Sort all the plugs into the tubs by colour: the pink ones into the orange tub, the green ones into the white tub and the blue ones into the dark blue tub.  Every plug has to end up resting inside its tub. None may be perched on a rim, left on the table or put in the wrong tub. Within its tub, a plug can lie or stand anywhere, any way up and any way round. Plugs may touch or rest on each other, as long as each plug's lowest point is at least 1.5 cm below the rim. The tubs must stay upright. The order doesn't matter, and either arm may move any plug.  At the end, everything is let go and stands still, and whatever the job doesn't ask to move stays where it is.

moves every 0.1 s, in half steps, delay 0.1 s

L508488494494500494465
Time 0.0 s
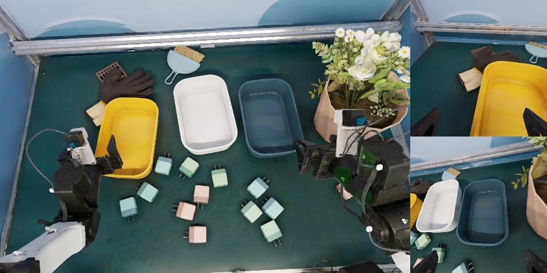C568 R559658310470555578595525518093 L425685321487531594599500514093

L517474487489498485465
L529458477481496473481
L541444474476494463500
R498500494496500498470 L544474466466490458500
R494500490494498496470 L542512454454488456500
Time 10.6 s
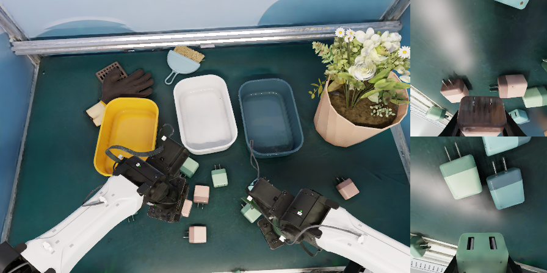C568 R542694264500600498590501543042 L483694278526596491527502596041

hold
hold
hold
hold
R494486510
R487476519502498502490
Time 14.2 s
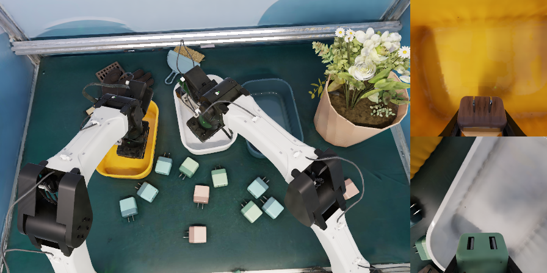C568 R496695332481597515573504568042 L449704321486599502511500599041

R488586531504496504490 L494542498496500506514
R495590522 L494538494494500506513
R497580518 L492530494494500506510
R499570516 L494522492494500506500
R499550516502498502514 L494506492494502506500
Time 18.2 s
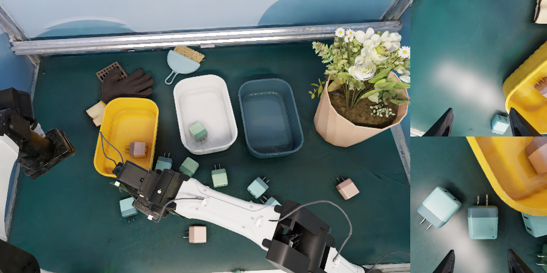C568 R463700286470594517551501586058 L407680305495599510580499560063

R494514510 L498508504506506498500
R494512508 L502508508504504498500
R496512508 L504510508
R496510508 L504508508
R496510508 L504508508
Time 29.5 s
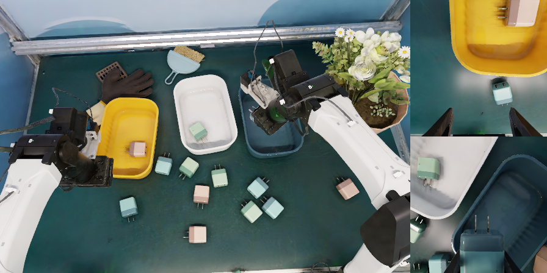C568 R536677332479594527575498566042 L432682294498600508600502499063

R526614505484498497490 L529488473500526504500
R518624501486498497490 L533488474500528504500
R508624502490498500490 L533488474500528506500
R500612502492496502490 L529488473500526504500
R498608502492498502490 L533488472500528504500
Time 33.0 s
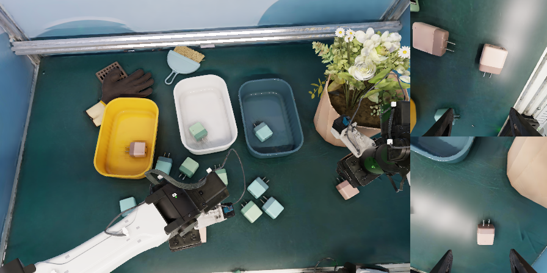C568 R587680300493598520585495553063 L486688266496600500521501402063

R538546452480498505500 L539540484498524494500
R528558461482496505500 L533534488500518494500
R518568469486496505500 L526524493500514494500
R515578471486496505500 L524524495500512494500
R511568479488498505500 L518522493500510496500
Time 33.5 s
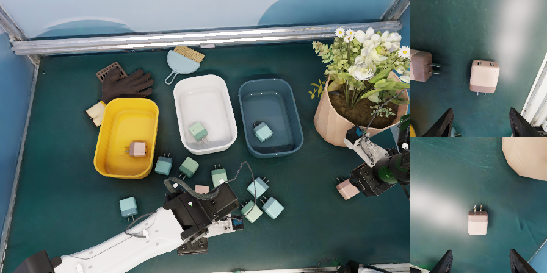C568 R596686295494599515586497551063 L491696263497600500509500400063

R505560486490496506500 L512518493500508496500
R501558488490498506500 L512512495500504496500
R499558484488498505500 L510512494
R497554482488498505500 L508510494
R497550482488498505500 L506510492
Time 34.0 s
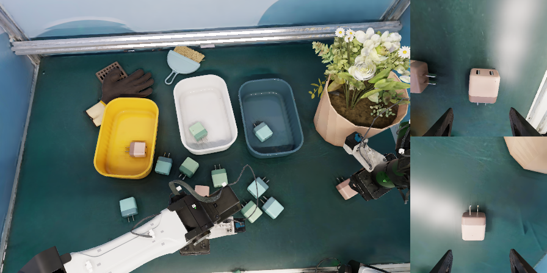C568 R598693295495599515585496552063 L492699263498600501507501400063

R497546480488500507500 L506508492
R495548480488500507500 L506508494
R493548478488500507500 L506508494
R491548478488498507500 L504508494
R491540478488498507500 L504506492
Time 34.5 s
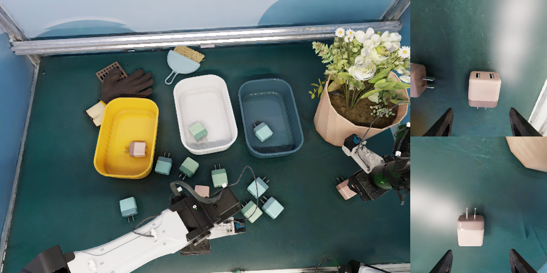C568 R599696295495599516585496552063 L492701263498600501506501400063

R491536480486500507500 L504504492
R489532477486500507500 L504502492
R489532475486500507500 L504502492
R489530475486500507500 L504502492
R489530475486500507500 L504502492
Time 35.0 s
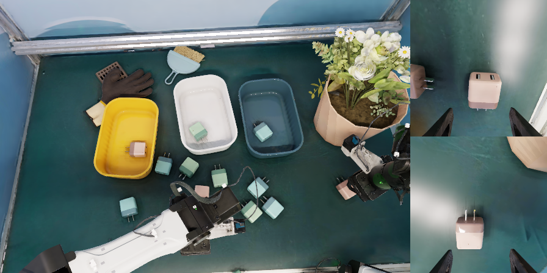C568 R599697296495599516585495552063 L492701263499600501506501400063

R489530475486500507500 L504502492
R489530475486500507500 L504500492
R489530475486500507500 L502500492
R489526477488500507500 L502502492
R493516484492500506500 L504500492
R494506492 L504500492
R496502494 L504500492
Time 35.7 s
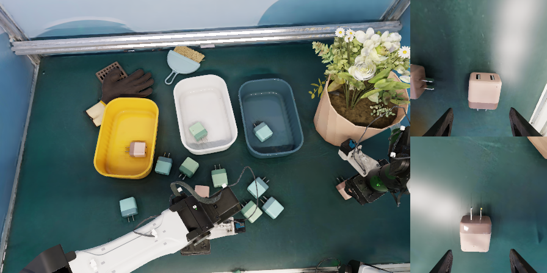C568 R598701293494599511585499552063 L492701263499600501506501400063

R496502494 L504500492
R494502494 L504500492
R494502494 L502500494
R494502494 L502500496
R494502494
R494502494
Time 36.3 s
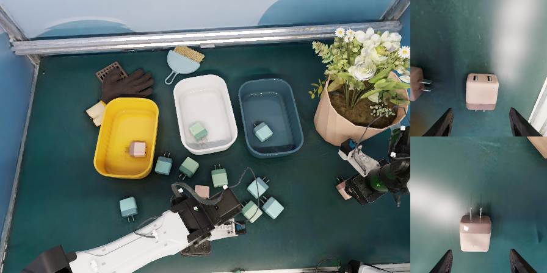C568 R598701293494599511585499552063 L493702263499600500506500400063

R496502496
R496502496
R498502498
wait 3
R494518498500502502500 L500516500500504500500
R492534496500506502500 L500532502500508500500
R492548498500508500500 L500546502500510500500
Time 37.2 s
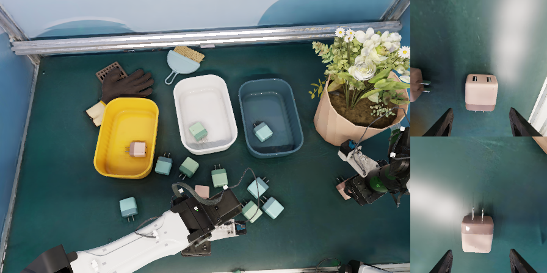C568 R598702292492599510586501552063 L493702262499600500505500400063

R496550510502508500500 L502552504500510500500
R499538520506506498500 L508542506502508498500
R501528522508504496500 L510532508502506496500
R501516522508502496500 L510520508502504494500
R501512518508502496500 L506514506502504494500
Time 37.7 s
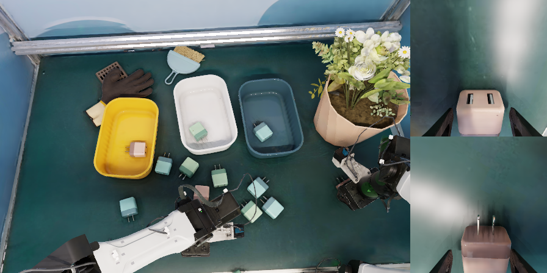C568 R597711291492599508587504549063 L492711262497600499502499400063

R499506516506502498463 L504508504502502496462
R500504510504502498463 L502506504502502498462
R498500510504500498480 L502502504502502498480
R498500510504500498484 L500502504500502500485
R498500508502500498484 L500502504500502500485
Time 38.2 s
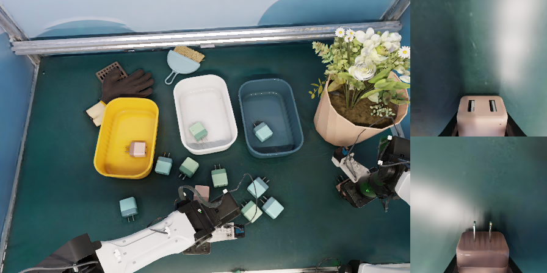C568 R597712292492599509587503548042 L493712262498600499501499400041

R498500510502500498484 L500502504500502500485
R498488508 L500490502
R498476508 L500478502
R500450508 L500452502
R502424508 L500428502
R504406510506500496490 L500408502
R502402502 L496398500
R500424492 L492412496
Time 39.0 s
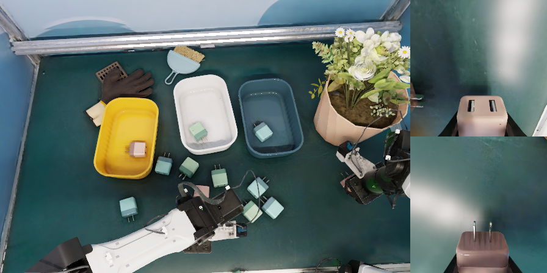C568 R597702293493599511587501549042 L494705263498600499500499400041

R499444488 L488432493
R499466488 L486458493
R500476496 L490470496
R502480502 L494474498
R504478508506500496490 L500474502
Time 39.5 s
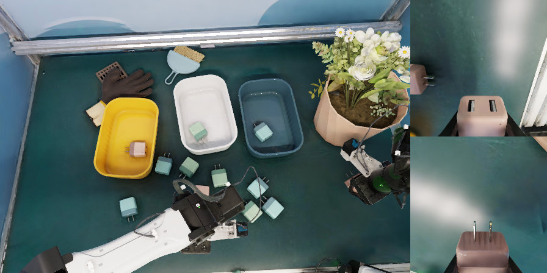C568 R597696291492599508587504549042 L493697262496600498500498400041

R506478510508500496490 L502476504504500494490
R505478512508500496490 L504476504504500494490
R505480512508500496490 L504476504504500494490
R505480512508500496490 L504476504504500494490
R505480512508500496490 L502476504504500494490
R505480512508500496490 L504476504504500494490
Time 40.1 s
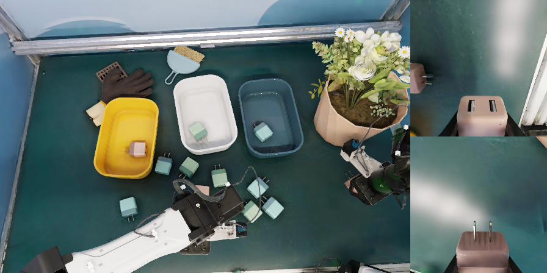C568 R597696290491599508587504549042 L492697262496600498500498400041

R505480512508500496490 L502478504504500494490
R505480512508500496490 L502482504504500494490
R505482512506500496490 L502482504
R504488508 L502484502
R502496502 L502486502
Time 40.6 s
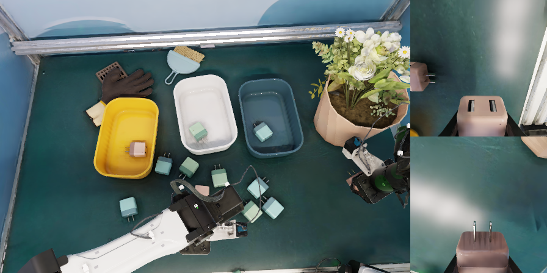C568 R597694292493599511587501549042 L493696262497600499500499400041

L502486502
L500486504
L500486504
L502486504
L502486502
L502486502
L502486502
L502486504
L502486504
L502486504
R488500497500498500490 L495474514502496496490
R476500495500494500490 L489462523504492496490
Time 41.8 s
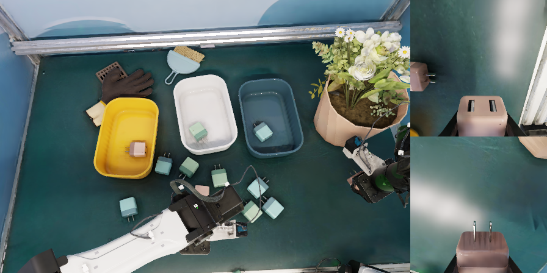C568 R597693292493599511587501549042 L493696262497600499500499400042

R454502490500490500490 L480444539504484496490
R435506481498486502490 L471434553504478496490
R429510475496486502490 L465432556504476498490
R425512472494486502490 L457442560504474500490
R421512472494486500490 L451454562504472502490
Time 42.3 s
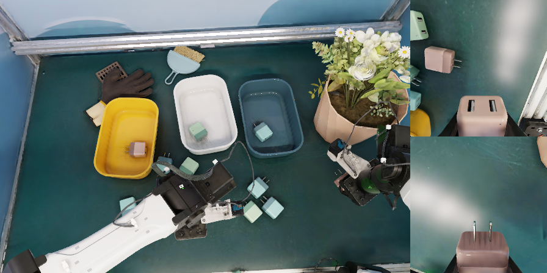C568 R587692290493599512581499558042 L490686271501600501512501401042

R419512472494488500490 L449462564504470502490
R419510470494488500490 L449474570504468502490
R419510470494488500490 L448486574504468502490
R423512472494490500490 L450498576504468502490
R423512472494490500490 L452506578502466502490
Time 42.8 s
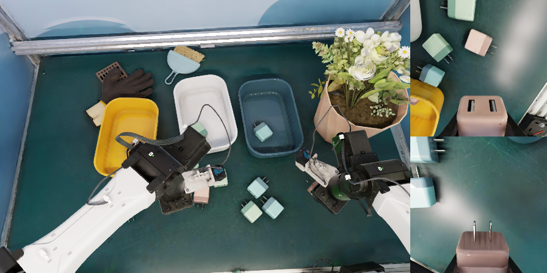C568 R569692286491599509571500570042 L481679285503600504533503405042

R423512472494490498490 L454508580504466502490
R423512476496490498490 L456506582504464500490
R421512480496490498490 L456504584506464498490
R418508488498490498490 L456504588506462498490
R416502494502490500490 L458504586506464498490
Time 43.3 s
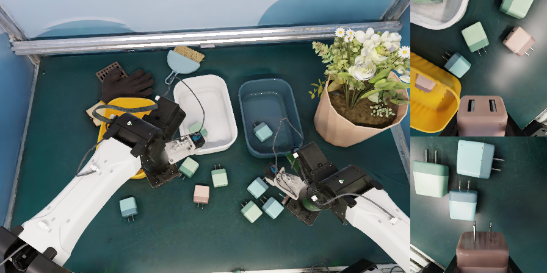C568 R553693279492600505561501580042 L472679299502600505552503415042

R414502496502488502490 L458506588506464496490
R412502494502488502490 L458508586506462496490
R412504494502488502490 L458506586504462496490
R410504494502486502490 L458508586504462496490
R410506492502486502490 L458510586504462494490
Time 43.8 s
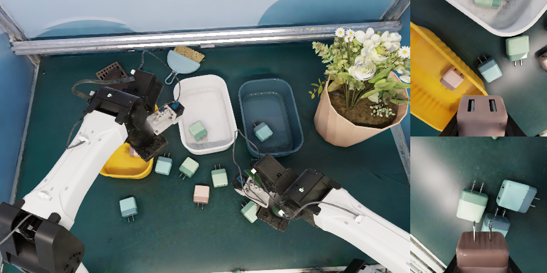C568 R536693276491600503549501587042 L464679315503600509570505429042

R410506492502486502490 L456512578502462494490
R408506490502486502490 L456522576502462494490
R408506490502484502490 L458534576500464494490
R410506492502484502490 L460542572500464494490
R410508490502484502490 L465558566500468494490
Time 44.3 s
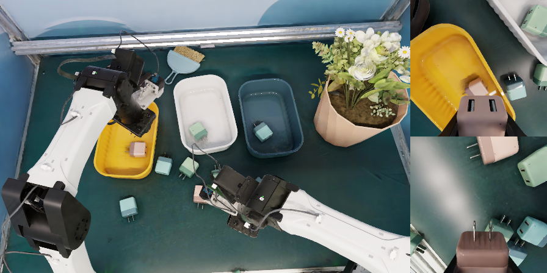C568 R519693272490599502537502593042 L456682330504599513584504446042

R408510488502484500490 L467570560500470494490
R411510486500482500490 L471572559504472494490
R413512484500482500490 L477578557506476494490
R417514482500482498490 L479582553508480494490
R419514480498480498490 L482586543506484494490
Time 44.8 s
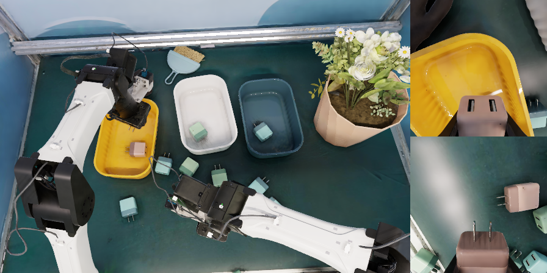C568 R500692270488599502525501597042 L450693339504599512592501460042

R419526480498480496490 L486584531502488496490
R421536480498478496490 L489578523502490498490
R425544478498478496490 L493570518502492498490
R433560477498480496490 L493556514504494498490
R439572479498482498490 L493546514504494498490
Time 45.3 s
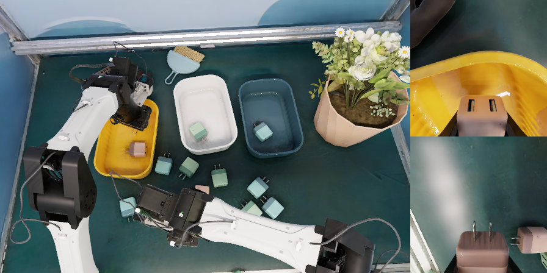C568 R484696266487599501512501599042 L449705342505599513593500464042

R445576483498484498490 L491540512
R449578487500486500490 L491534512502496500514
R452576492500488504490 L492530508500496500513
R464562494500490504490 L492516506498496500510
R474552497500494504490 L492504504
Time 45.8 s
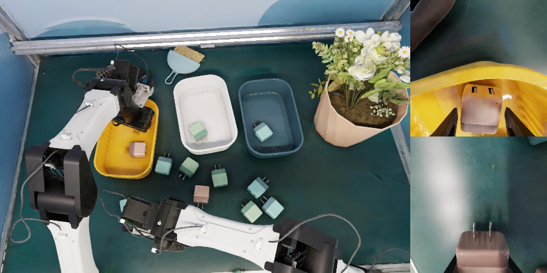C568 R476708264490600500505501600042 L449708343505599515593501464053

R482536497500496504514 L490474502
R486528495500496504512 L492446504
R492528494498496500510 L492450502
R496518492 L494442494
R500510492 L499434482496494500500
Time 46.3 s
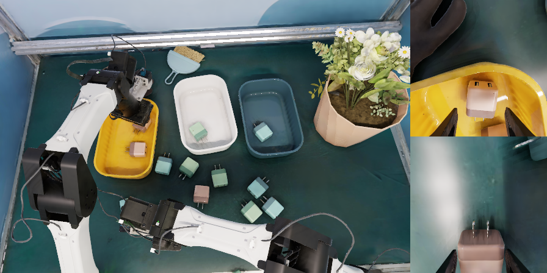C568 R473710264487599501504500600053 L449700345505599516593501464053

R500504492 L501426480496494500500
R498474492498496498510 L520420465500492500510
R498444492498496498510 L535416446504490500510
R503428488498494500505 L552432428504488500506
R513424483498492498500 L558456423506488500500
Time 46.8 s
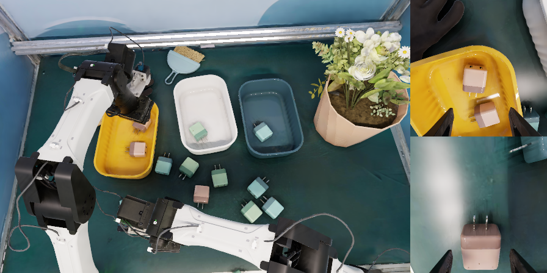C568 R473706264488599500504500600063 L452688339506599515594500467062

R521432479498490498500 L547482436504486500500
R534448470500486496500 L543496444506482502500
R546464462500480496500 L544498452510482500500
R552478458500478494500 L542494456512482501500
R564492453500474492500 L546488456514482501500
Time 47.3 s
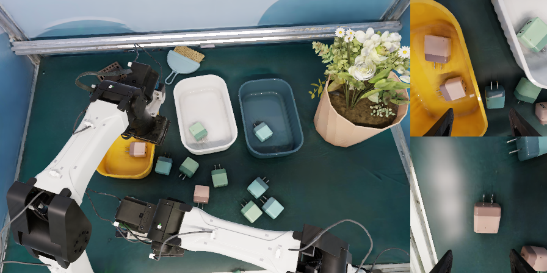C568 R478694261488599500497500600063 L464686323505599513596499470062

R568500451502470492500 L548486458516482501500
R566506453502470492500 L542490460514482501500
R562502455504468496500 L544492456512482501500
R560502455504466496500 L544492456512480499500
R560504457504468496500 L540494458512480499500
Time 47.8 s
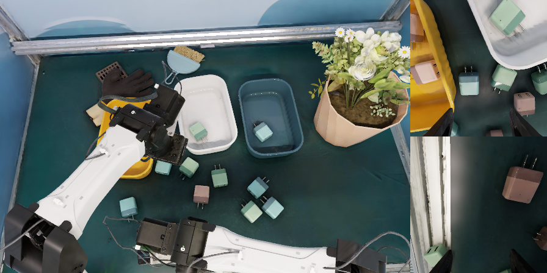C568 R492693251495600499481500598063 L475685311504599516597500475062

R560502455504468496500 L544494454512482499500
R564504455502468496500 L544494452514480499500
R562506457502470496500 L542496456514480501500
R562506459502470496500 L542506456512480501500
R562506457502470496500 L540518458512480499500
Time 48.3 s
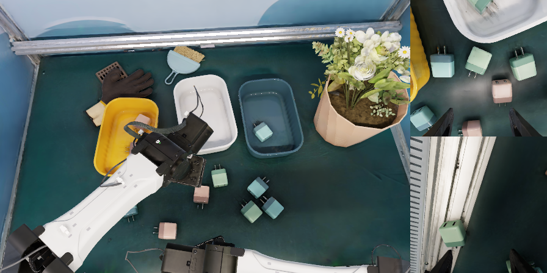C568 R505692242498600499462500593063 L486685298503598519598501480062

R554508465502474496500 L532522465512480499500
R545514470500478496500 L525534475512482499500
R535520478500482496500 L521536489514484499500
R531524481500484494500 L516540495514486499500
R523520485500486496500 L514532501512488499500
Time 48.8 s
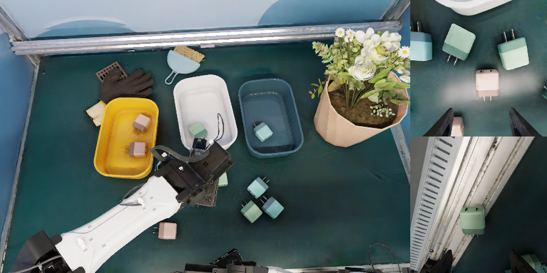C568 R515693236501600499450501587063 L493692288501598520599502485062

R515524489500490498500 L510530506512490499500
R510528492502492500500 L506530510510490498500
R508530494 L502532510508492500500
R504528496 L502530510508494502500
R502526496 L502530510508496502500
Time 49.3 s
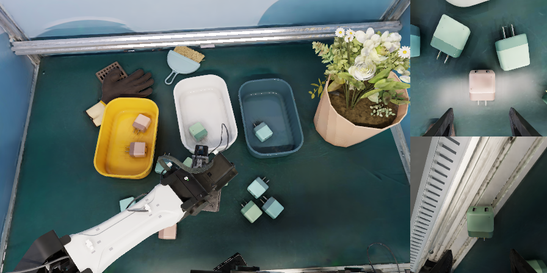C568 R517696234502600500446501584063 L495696287503597523599500489062

R502522496 L500530508506496504500
R502524496 L496532508506496504500
R502526496 L496532510506496504500
R504526496 L494530508506496504500
R504522496 L496524508504496504500
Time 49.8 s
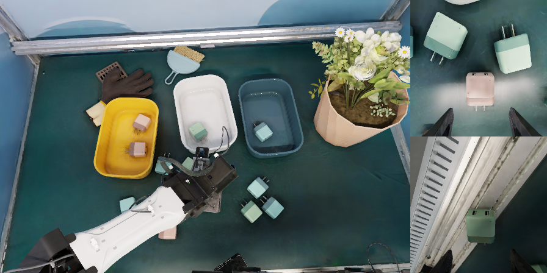C568 R518699234501600500446500584063 L495699287504597524599499489062

R504518498 L496520508504496504500
R504516498 L496518508504496506500
R506516498 L494516508504496506500
R508516498 L494516508504496506500
R508516498500496494500 L494514508504496504500
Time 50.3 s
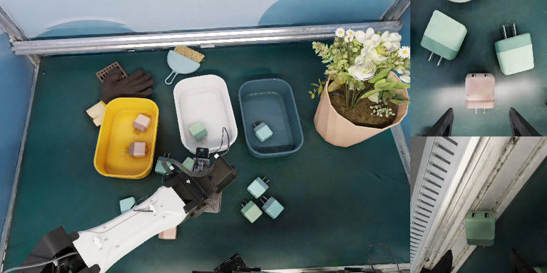C568 R517699234500600500446500584063 L495700287503597524599499489062

R508516498500496494500 L494514508506496504500
R508516498 L494514508506496504500
R506516498 L494514508504496506500
R506516498 L494514508504496506500
R506514498 L494512508504498506500
R506514498 L494512508504498506500
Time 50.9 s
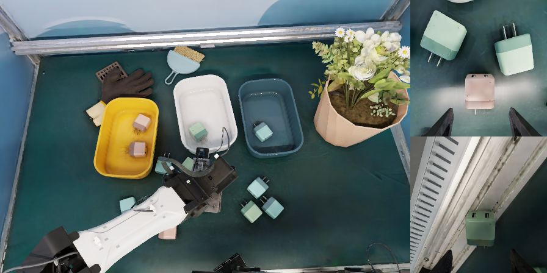C568 R517699234500600500445500584063 L495700287504597524599499489062

R506514498 L494512508504498506500
R506514498 L494512508504498506500
R508514498 L494512508504498506500
R508514498 L494510506504498504500
R506512498 L498506504
R504508498 L498504502
R504508498 L498504500
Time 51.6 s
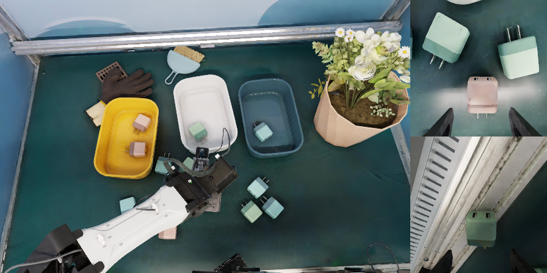C568 R518700234501600500445501584063 L495701288501597525599501490062

R504508498 L498504500
R504508498 L498504500
R504508498 L498504498
R504508498 L498504500
R502506498 L498504500
L498504500
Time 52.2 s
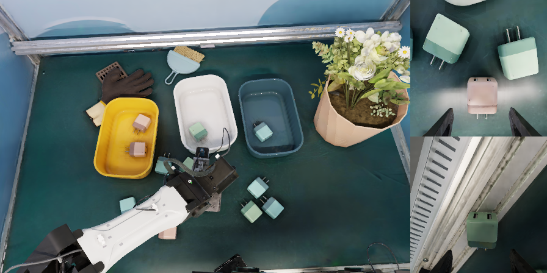C568 R518701234502600500445501583063 L495701288501597526599501490062

L498504498
L498504498
L498504498
L498504498
R498518502500504500500 L500520500
R496534504500506500500 L504534502500502500500
R496552504500506500500 L506548506
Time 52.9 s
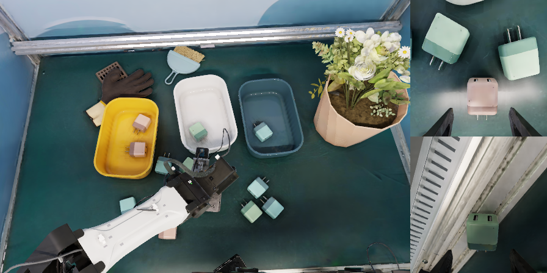C568 R518702234502600500445501583063 L495702288501597526599501490062

R494556504500508502500 L508550510
R490546506500508506500 L507540512
R486534505500506506500 L507528514
R484520503500506508500 L507516512
R488514503500504506500 L506512508
